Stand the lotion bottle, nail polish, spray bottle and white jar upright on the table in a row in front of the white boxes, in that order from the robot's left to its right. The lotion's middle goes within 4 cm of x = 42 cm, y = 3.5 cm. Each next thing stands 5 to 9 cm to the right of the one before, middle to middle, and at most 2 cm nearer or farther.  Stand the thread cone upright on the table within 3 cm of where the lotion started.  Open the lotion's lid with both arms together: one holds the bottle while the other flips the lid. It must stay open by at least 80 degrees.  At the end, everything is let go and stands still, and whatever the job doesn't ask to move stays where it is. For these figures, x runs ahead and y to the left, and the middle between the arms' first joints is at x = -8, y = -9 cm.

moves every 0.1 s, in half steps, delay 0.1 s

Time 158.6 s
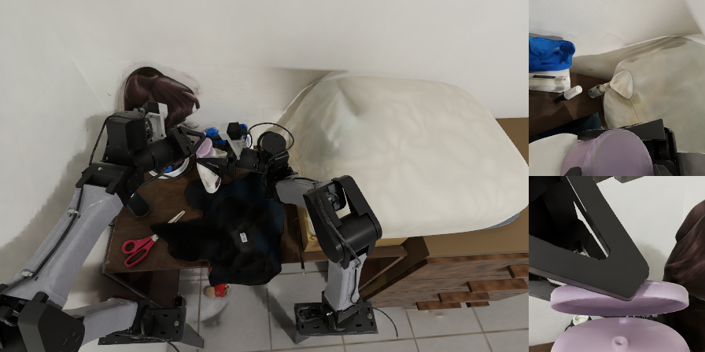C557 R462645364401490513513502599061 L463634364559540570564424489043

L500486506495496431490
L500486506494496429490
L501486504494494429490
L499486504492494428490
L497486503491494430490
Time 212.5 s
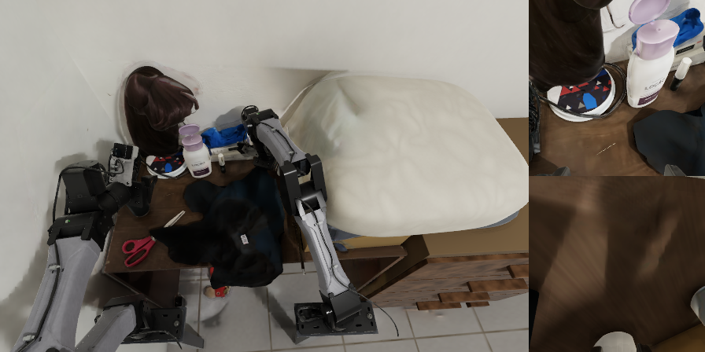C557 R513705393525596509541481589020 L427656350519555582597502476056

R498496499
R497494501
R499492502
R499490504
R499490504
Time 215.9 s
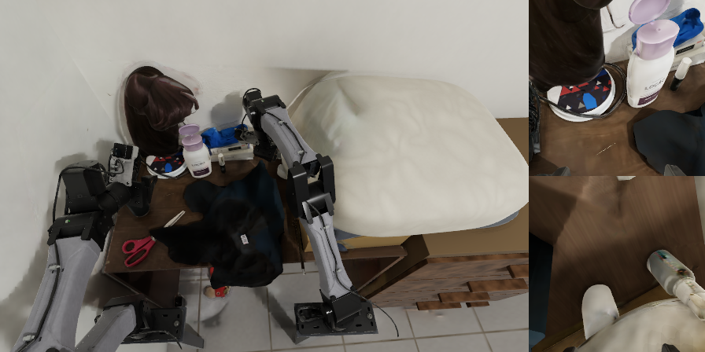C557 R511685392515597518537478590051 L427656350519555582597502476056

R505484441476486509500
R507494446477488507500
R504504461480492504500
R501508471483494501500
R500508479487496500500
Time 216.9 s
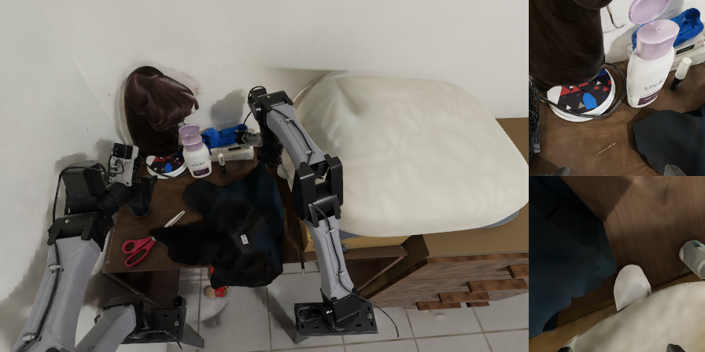C557 R511682384510599509531489594053 L427656350519555582597502476056

R500506494
R499504497
R499506497
R498504499
R498504499
R498504499
R500504500
R500504500
R500504500
R500504500
R500504500
R500504500
R500504500
hold
R502504501
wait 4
R499502508501498492500
R500502513503494484500
R504510520503492478500
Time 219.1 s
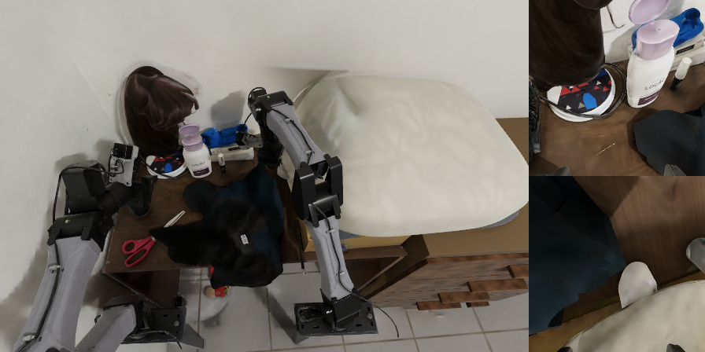C557 R511682385510599508531490595053 L427656350519555582597502476056

R506518519503488472500
R512532516500490468500
R517540514498492468500
R519540512499494472500
R522538511498496474500
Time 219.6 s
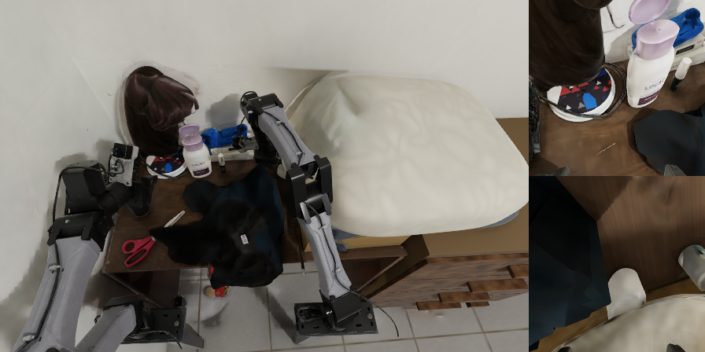C557 R511688387522597507525487596053 L427656350519555582597502476056

R520530511499496479500
R518530510498498480500
R518528510499498483500
R518524510499498485500
R518522508499498485500
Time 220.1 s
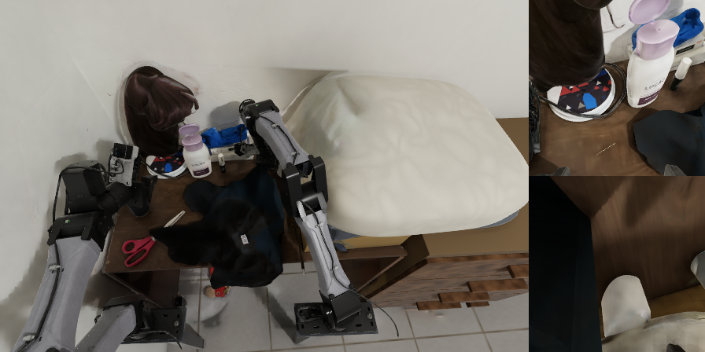C557 R513694388528596505523488596053 L427656350519555582597502476056

R520528509497500484500
R522530509496500486500
R525526508496500486500
R524522504496500486500
R526522504496500486500
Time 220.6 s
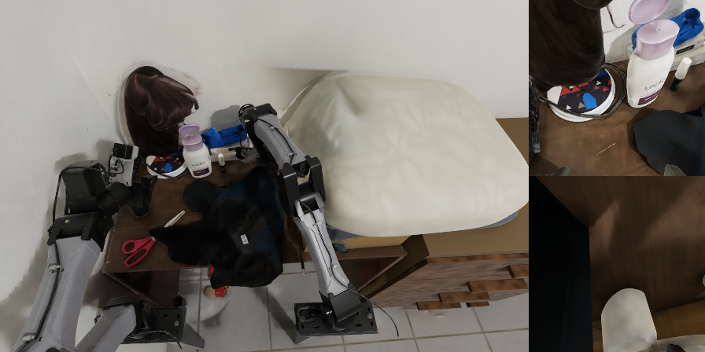C557 R514699388531595503523490597053 L427656350519555582597502476056

R528526505496500486500
R530528504494502485500
R532528504496502486500
R532528504496502486500
R528520503496500486500
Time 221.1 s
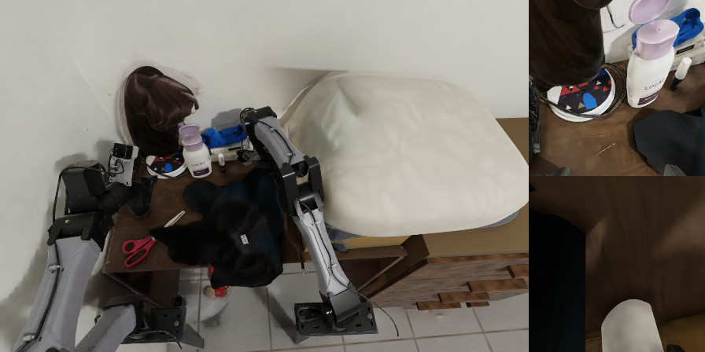C557 R516702388533594500523491597053 L427656350519555582597502476056

R526518504497500489500
R522518503497500489500
R522514503497500489500
R522514503497500489500
R522514503497500489500
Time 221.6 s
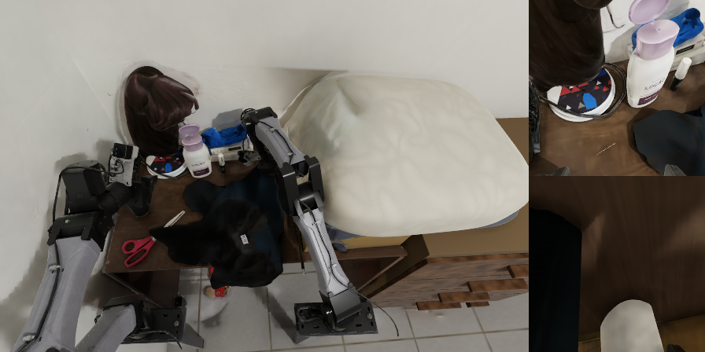C557 R517703388535594500523491597053 L427656350519555582597502476056

R518512502499500491500
R510502501
R504492501
R500492500
R498494499
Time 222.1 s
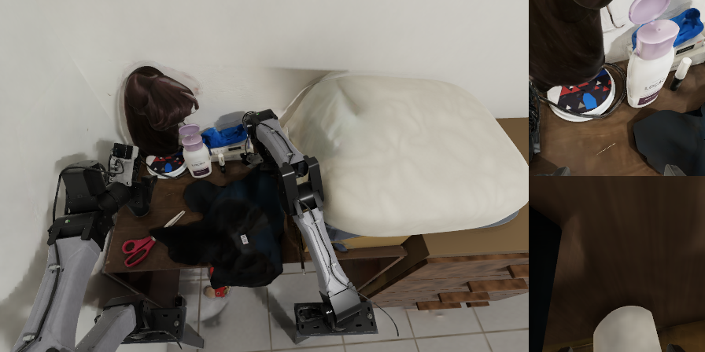C557 R519705389539592499523491597053 L427656350519555582597502476056

R498494499
R498494499
R498494499
R498494499
R498494499
R498494499
R498496499
R498496499
R498496499
R498496499
R498496499
R498496499
R498494499
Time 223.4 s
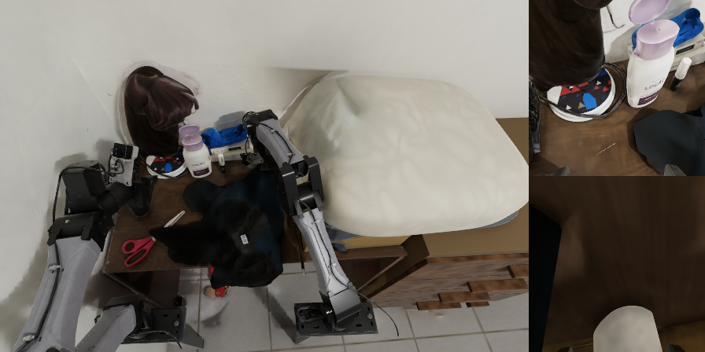C557 R519705389539592499523492597054 L427656350519555582597502476056

R497494501
R497492503
R497492503
R499492504
R499492504
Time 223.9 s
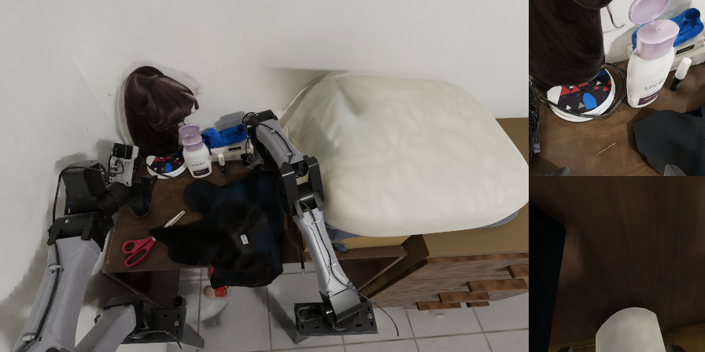C557 R520706388539592498523492597054 L427656350519555582597502476056

R497494503
R497496501
hold
hold
hold
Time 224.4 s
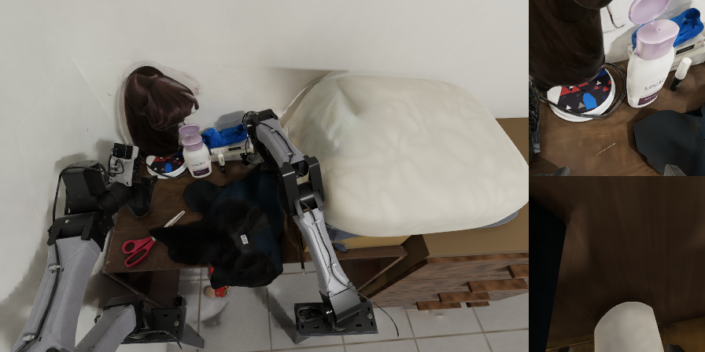C557 R519705388539592499523491597054 L427656350519555582597502476056

hold
hold
hold
R499502502500500500489
R499502502500500500489
R499502502500500500493
